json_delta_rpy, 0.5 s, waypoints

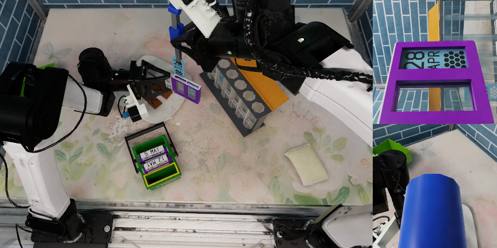R 355 29 319, 43 78 -46, 88 -48 0, 21. L 372 78 128, -1 -100 -1, 0 1 -100, 60. Camera 14 -2 709, 38 3 -93, 3 -100 -3

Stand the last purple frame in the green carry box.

{"right": {"position": {"x": -6.4, "y": -5.0, "z": 2.3}, "rotation": {"roll": 1.6, "pitch": -1.0, "yaw": 0.8}, "grip": 0.21}, "left": {"position": {"x": -0.1, "y": 0.0, "z": -0.2}, "rotation": {"roll": 0.0, "pitch": 0.1, "yaw": 0.0}, "grip": 0.20}}
